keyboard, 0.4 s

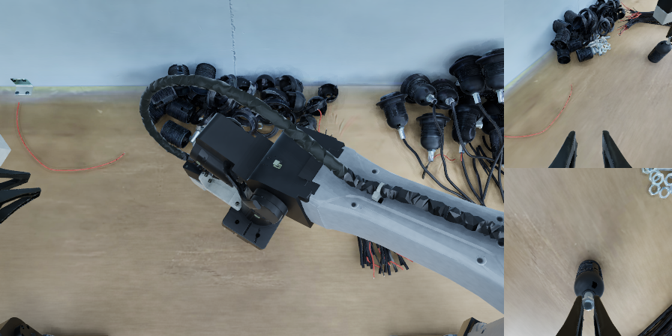R -1 596 149, -17 98 6, 51 4 86, 12. L -303 518 170, 59 64 49, 64 -1 -77, 26. Camera 687, 0 93 35, 100 0 0

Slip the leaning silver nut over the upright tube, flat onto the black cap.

R> d2 f4 s1 x5 L> x1
